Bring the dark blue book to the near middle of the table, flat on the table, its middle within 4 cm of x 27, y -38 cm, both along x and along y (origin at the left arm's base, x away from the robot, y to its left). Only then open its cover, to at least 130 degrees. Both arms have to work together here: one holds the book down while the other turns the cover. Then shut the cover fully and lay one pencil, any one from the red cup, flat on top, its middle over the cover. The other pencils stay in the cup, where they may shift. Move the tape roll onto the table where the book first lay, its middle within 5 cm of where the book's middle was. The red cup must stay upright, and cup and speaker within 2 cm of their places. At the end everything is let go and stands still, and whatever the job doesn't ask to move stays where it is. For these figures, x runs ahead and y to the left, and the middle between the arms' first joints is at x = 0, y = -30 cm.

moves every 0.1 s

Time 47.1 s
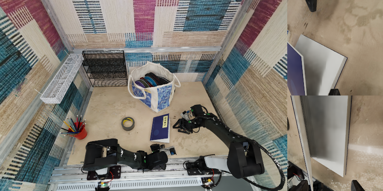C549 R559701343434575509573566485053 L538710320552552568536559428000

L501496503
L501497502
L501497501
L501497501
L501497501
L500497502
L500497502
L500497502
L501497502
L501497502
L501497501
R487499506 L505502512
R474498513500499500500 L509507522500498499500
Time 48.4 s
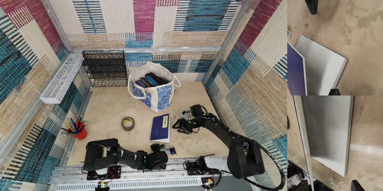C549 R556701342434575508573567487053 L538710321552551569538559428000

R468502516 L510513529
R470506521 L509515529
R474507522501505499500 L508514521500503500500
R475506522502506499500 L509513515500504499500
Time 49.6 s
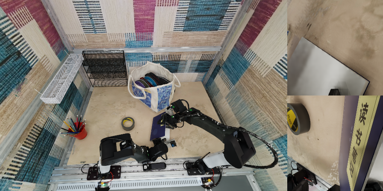C549 R530693348435576506575565490053 L542717333552547571542558430000

R477490512497505487500 L495513499498502505500
R477496513497506484500 L495513499498502505500
R476500513496507481500 L495513499498502505500
R476501513497506483500 L495513499498503505500
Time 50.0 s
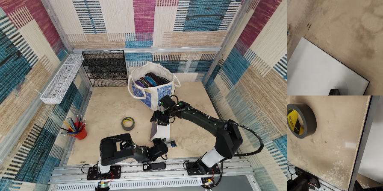C549 R519690350445583503583555490053 L542717333552547571542558430000

R475506512498506481500 L495513499498503505500
R477512512497507478500 L495513499498503505500
R479513512498506480500 L495513499498502505500
R480519511498506480500 L495513499498502505500
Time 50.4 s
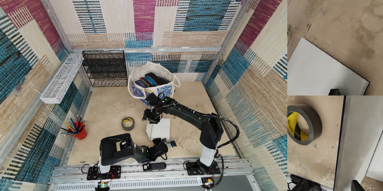C549 R507691352458591501590542489053 L543717333552547571542558430000

R486522510498507479500 L494513499498502505500
R485523511499506480500 L494512499498502505500
R494520509500505484500 L494512499498502505500
R501519507500505485500 L494510498498502505500
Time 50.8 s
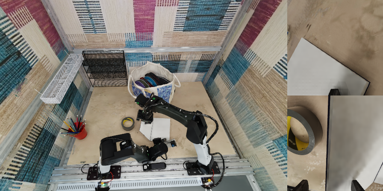C549 R500696353470595499595530488053 L543717333553547571541558430000

R503517508500505486500 L494508498498501505500
R499517509501505487500 L494507498498501505500
R500519507500504488500 L494506498498501505500
R502518506500504489500 L494505498498502505500
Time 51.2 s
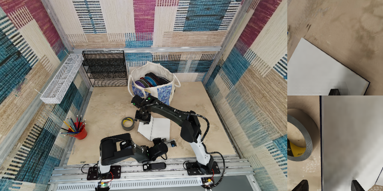C549 R497699353477597499596523487053 L543717333553547571541558430000

R503516507501504490500 L494504498498502505500
R503515508501504490500 L494503498498502505500
R502515507501504490500 L494502498498501505500
R501515507501503491500 L494501498498501505500
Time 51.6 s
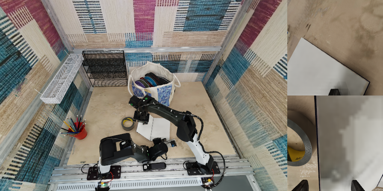C549 R495701354481598498597518486053 L543717333552548570541558430000

R504513506502503492500 L494501498498501505500
R506511506502503493500 L495501498498502504500
R507509506502503494500 L495501498499502504500
R506509507502503494500 L495501498499501503500
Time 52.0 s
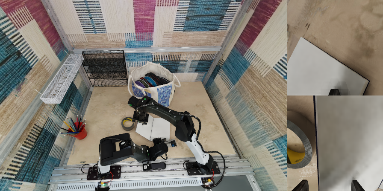C549 R495702354482598498598517486053 L542717333552549570540559430000

R506509507502503494500 L495501499499501503500
R506509507502503494500 L495501498499501503500
R506509507502503494500 L495501498499501503500
R506509507502503494500 L495501499499501503500
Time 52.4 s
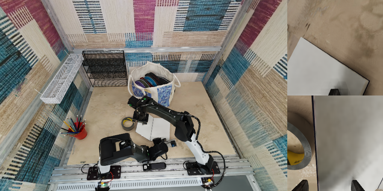C549 R495702354484599499598516486053 L542717333552549570540559430000

R505508505501503495500 L496501499499501503500
R505506505501502496500 L495501499499501503500
R504505505501502497500 L495501499499501503500
R504505505502502497500 L495501499499501503500
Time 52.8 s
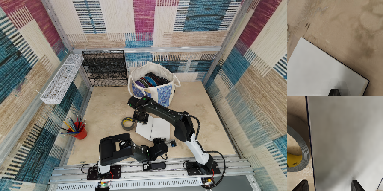C549 R495703354485599499598515485053 L542717333552549570540559430000

R504505505501502497500 L495501498499501503500
R504505504501502497500 L495501499499501503500
R504505504501502497500 L496501499499501503500
R504505504501502497500 L496501499499501503500
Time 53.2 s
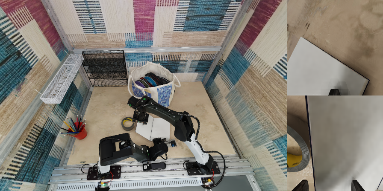C549 R495703354485599499598515485053 L542717333552549570540559429000

R504505505501502497500 L496501499499501503500
R504505505501502497500 L496501499499501503500
R504505504501502497500 L496501499
R504505504501502497500 L496501499
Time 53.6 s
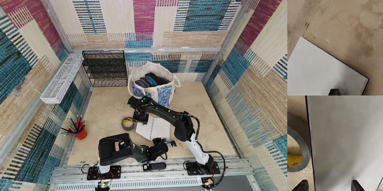C549 R495703354485599499598515485053 L542717332552550570539559429000

R504505504501502497500 L497501499
R504505505501502497500 L498501500
R504505504501502497500
R504505504501502497500
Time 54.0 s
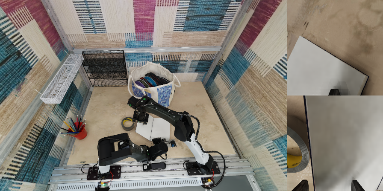C549 R496703354485599499598515485053 L542717332551551569538559429000

R503504504501502497500
R503504504501501497500
R506500503 L499506500
R510496502 L498511499
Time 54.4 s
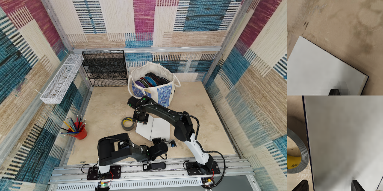C549 R496703355486599499598514484053 L542717332551551569538559429000

R516491501 L498513499
R523486501 L498514499
R531475499 L498514499
R536461499503501499500 L498514499
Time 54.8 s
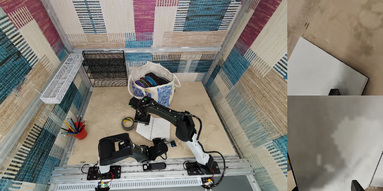C549 R500702353488599497598511484053 L542717333552550569539559429000

R531463501503501499500 L497514499
R536469499502500497500 L497514499
R542477497501499495500 L497514499
R538484497500499495500 L496514499
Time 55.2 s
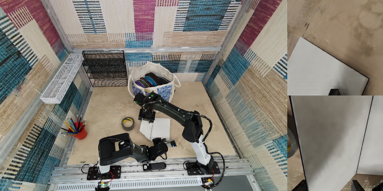C549 R507692353487599499598513484053 L542717333552550569539559429000

R546490495500500494500 L496500496
R550497495500500494500 L495485494
R545499495501499495500 L495480493
R540497499503499498500 L491472484
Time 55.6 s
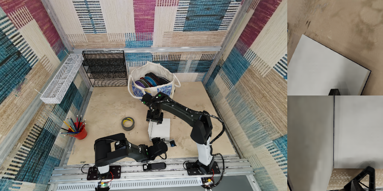C549 R521693350492600496598507482053 L540714332550552569537559428000

R535498501504498500500 L487471477
R537500500504499500500 L481471471
R540505501504499500500 L473475477498494497514
R541508500504499501500 L467478486496489497505
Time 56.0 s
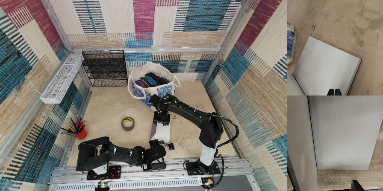C549 R532695348493600496598506482053 L535704324552552567537558427005

R534508501504498501500 L471485493496487497500
R531512502504498501500 L469488500494484497500
R529517502505497501500 L467491505492481497505
R526517502504498501500 L471490507492482496506
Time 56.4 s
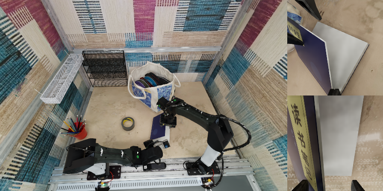C549 R543701346493600495598506482053 L526700322544557569546552428002

R525521503504498501500 L473483509492481494506
R523524505505498502500 L472479512492479493505
R520522504505498502500 L476480511493481493500
R514522505505498502500 L472479511492479493505
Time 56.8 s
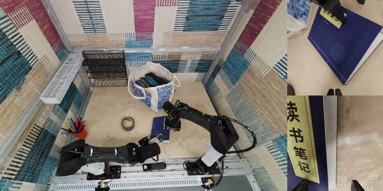C549 R551710344494600495598505482053 L517696325535562570559543432004

R507521507505498502500 L468479512491477493505
R504520507505499502500 L463476513490474492500
R503518507504499502500 L461476512490473491500
R502516507504499501500 L460479509489473492500
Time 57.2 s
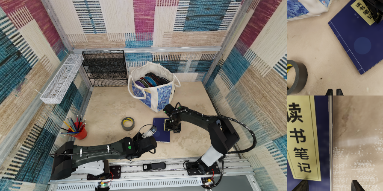C549 R552716345492600497598507483053 L506689329522567571577533445006

R502515506 L459482507489474493500
R502514505 L459484505490474493500
R503514504 L459485504491474492500
R501497504501500500500 L462486502493475493506
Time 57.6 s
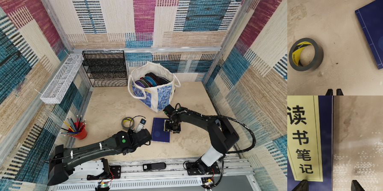C549 R552718345491600498598508484053 L493684331508574567590523464007

R499482504501500501500 L465487502494476493506
R498475504 L473489501496480494500
R489466505503496503500 L470489501497479494500
R482463502504493504500 L467488501497477494500
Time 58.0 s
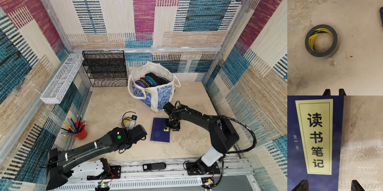C549 R549712348490599500598510485053 L483682332497577563597518483011

R471469500506487504500 L463487501498474493500
R462476498508482503500 L462487501499473494500
R470485498506485502500 L473491500500480495500
R470490501507485501500 L473492499500480496500
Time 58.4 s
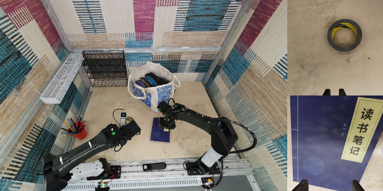C549 R538705346485599505599515501053 L472679332485579559599513506011

R468494505508484501500 L471492499501479496500
R472496505507486500500 L475491500501482496500
R466494506509483502500 L473490500502481496505
R463493509511482502500 L471490500502479496505
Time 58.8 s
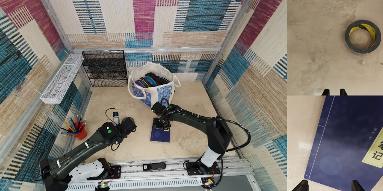C549 R529704345483598507597515517053 L463678331477581555596510525015

R468493510510485502500 L475491501502482496500
R464493510511484502500 L474491500501481496500
R462492511511483502500 L472491500501480496500
R466493510510485502500 L476492501501483497500
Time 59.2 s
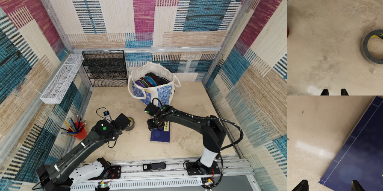C549 R518702346480597511593516534053 L454676331469582549589507545016

R463493510511483503500 L475492500502482497500
R461493509512482503500 L473491500501481497500
R466493510511484503500 L476491501502484497500
R461492510511483503500 L475491501502483497505
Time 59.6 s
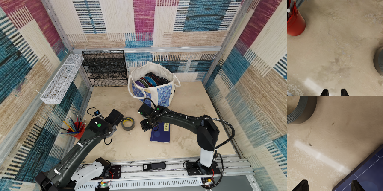C549 R507701346475596514585515551053 L445675331463583541579505561017

R460491510512482503500 L473492500501482497505
R464492510510485503500 L477492501501484498500
R462493508511483503495 L476492501501484498500
R460492508511482503495 L474493502500483498500
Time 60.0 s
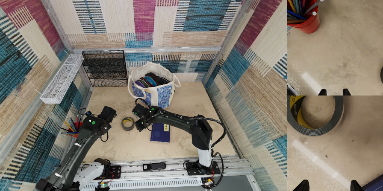C549 R496700347470594517575512565050 L436673330458584534565502576020

R464492509510484503500 L476494502500484498500
R461492508511483503500 L476493503500485499500
R459492508511481503500 L474494503499485498500
R464493508510484503500 L476494504499487499500
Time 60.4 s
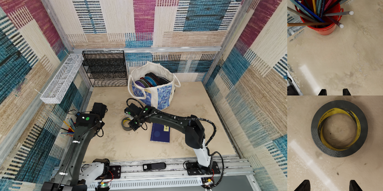C549 R484698349464591519563509577049 L427672329455586524548501588020

R466494506510484502500 L478497505499491500500
R470495504509485502500 L481499506500495500500
R469494505509486502500 L480499506500496500500
R474496504507488502500 L484499509
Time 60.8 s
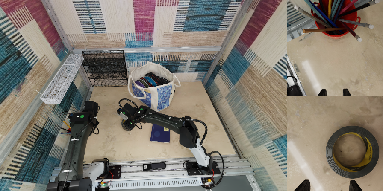C549 R475697349459589520551504586049 L420672328454587518539502592020

R484498504505492501500 L486500512
R492500503503495500500 L487501513
R496500503502497500500 L487501512
R496499503 L489502511
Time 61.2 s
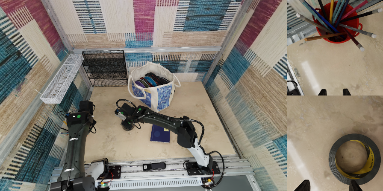C549 R473696349458589520547502588049 L416672329454587518539501592020

R496500503 L490504510
R496500503 L490505510
R496500503 L490505510
R496500503 L491505509
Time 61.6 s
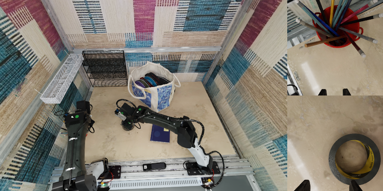C549 R473696349458589520547502588049 L414673329455587519540501592020

R496500503 L494504509
R496500503 L496503508
R496500503 L497502508
R496499503 L497502507
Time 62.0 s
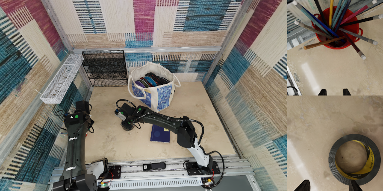C549 R473697349458589520546502589049 L413673330455587519541501591020

R497499502 L497503507
R497498502 L497502507
R498498502 L497502507
R498498502 L497503506
R498499502 L497502506
R498499502 L497502506
R498499502 L497502506
R498499502 L497502506
R498499502 L497502506
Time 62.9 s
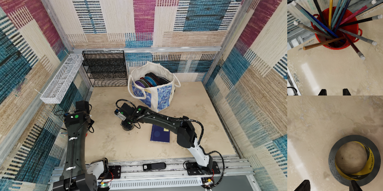C549 R472697350458589520546501589049 L413673330455587519541501591020

R498499502 L497502505
R498499502 L497502504
R499499501 L498500502
L498500501
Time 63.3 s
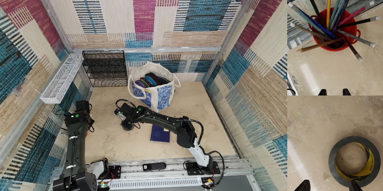C549 R472697350458588521546501589049 L413674331455587520541501591020

hold
hold
R498504501499500499500 L495502498496506501500
R497509502499500498500 L492503496493513501500
R496514503498500496500 L489504495490519501500
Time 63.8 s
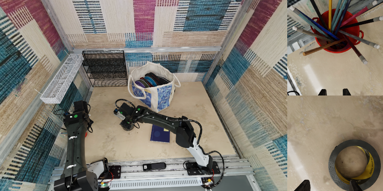C549 R470697351457588521546501589049 L411675330455587518545505589020

R499518502498500495500 L491504496489524501500
R500518501497500494500 L493504497489527501500
R502517500497500494500 L493504497489528500500
R501515500497500494500 L493504497490529500500
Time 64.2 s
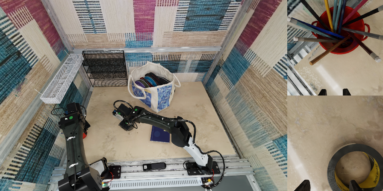C549 R468702352460590519546501589049 L407676327459590517563515576020

R502516500497500494500 L493503498490529500500
R502516500497500494500 L494504499490530500500
R503517499497500494500 L494504500489530500500
R503517499497500494500 L493504500489530500500
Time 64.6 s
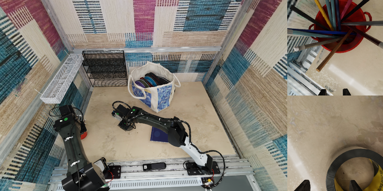C549 R467707353463591518546501589049 L404678325463592516580522556020

R504516499497500494500 L492503500490529500500
R504514499497500495500 L492501500490529500500
R505513498498500496500 L492500500491529500500
R505512498498500497500 L492499501491529500500
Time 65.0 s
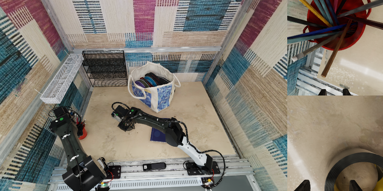C549 R466710353465592517546501589049 L400681323468594512591527531020

R505512498499500497500 L491497500492529500500
R504514498499500497500 L491496500492529500500
R504517498499500497500 L491497499491529500500
R504517499498500497500 L492498499491529500500
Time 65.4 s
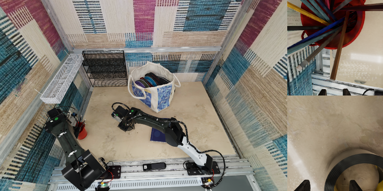C549 R466711353465592517546501589049 L396682321471595510596529504020

R504518499498500497500 L493498499491528500500
R503519499498500497500 L494500500491526500500
R503518499 L494501502492524499500
R504517499 L497508508495518499500
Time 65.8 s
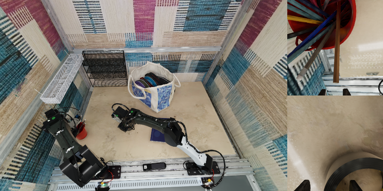C549 R465714353465592517546501589049 L394684320474596506594527478020

R504516499 L498512513498512500500
R504514498 L500517519500507500500
R505513498 L502522521501504500500
R505512498 L502518518
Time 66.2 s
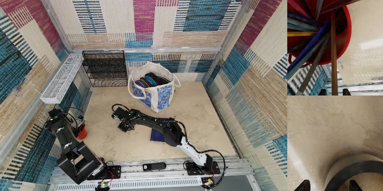C549 R465716353466592517546501589049 L394690324475597506592525470020

R506512498 L501510513
R505511498499501498460 L499502509502499501480
R506511498499501497460 L500500507502499501480
R505509497499500498472 L501501505501499500494
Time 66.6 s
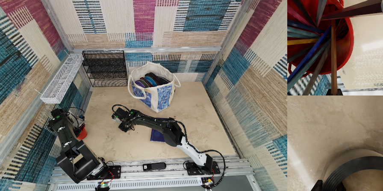C549 R465717354466592517545501589018 L393691326474596507591527469005

R505507498499501498483 L502501504
R505507498498501498483 L503501503
R505507498498501498483 L503501503
R509488496 L504491498
R513469493 L504482493
R523456490499502498490 L505470488501498499496
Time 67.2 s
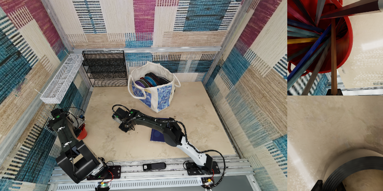C549 R467716353468594516545500589018 L393690325475597506592526469005

R529443488499503500490 L506460485501498501496
R538443487500505502490 L508459484502496502496
R543448485501507503490 L512463484502495502496
R546460486501508503490 L514467484502494501496
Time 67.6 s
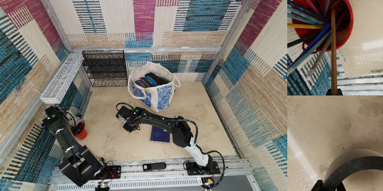C549 R478705347471595514547501588018 L394680322472596508591529472005

R542470491502509503490 L514473486504492501496
R536475496503510504490 L514479489506491501496
R531477499503509504490 L514484491507491501496
R526477500503508505490 L512487493508492501496
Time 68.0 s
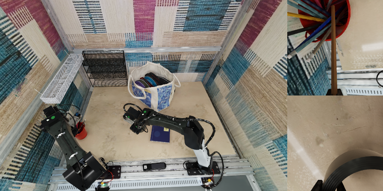C549 R490702343472595515552501585018 L397674319469594510592533479005

R521477501503507505490 L511490495507493501496
R517479501503506504490 L509493496505494500496
R511482502503505503490 L510495496506493500496
R508484503503504503490 L511495496506493500496
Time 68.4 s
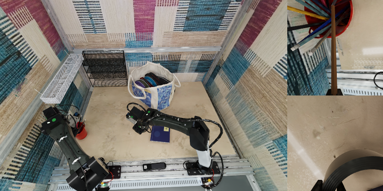C549 R493700343472594517554502584018 L399672317466593513592536486005

R506486503503504503490 L512494496508493500496
R506486503503504503490 L512492496508493501496
R506484503503504503490 L512493497508493500496
R506483503503503503490 L512494498508494500496
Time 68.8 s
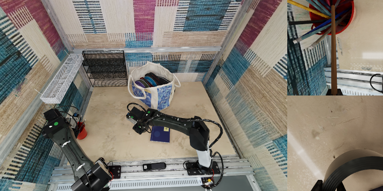C549 R493701343472594517555502583018 L401670316463591516592539494005

R506483503503503503490 L509496499506495499496
R506484502503503503490 L508498501504497499496
R506484502503503503490 L506499502503498498496
R506484502503503503490 L506499502503499498496
